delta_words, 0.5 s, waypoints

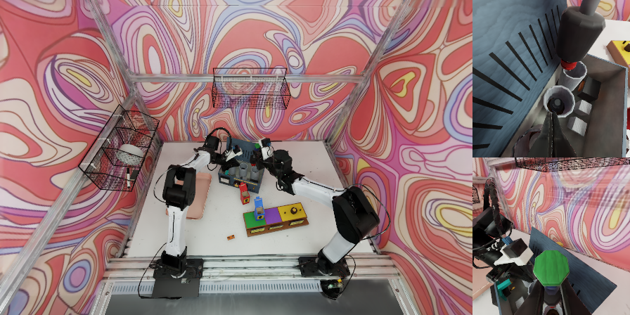R 96 651 575, -51 18 84, 86 1 51, 20. L 4 782 594, 80 57 15, 20 -2 -98, 0. Camera 886, 0 77 64, 100 0 0

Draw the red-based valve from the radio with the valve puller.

R right 2 down 9 near 3 tipnear 3 tipright 2 close 17 L left 3 down 21 near 3 tipnear 3 ccw 1 tipleft 2
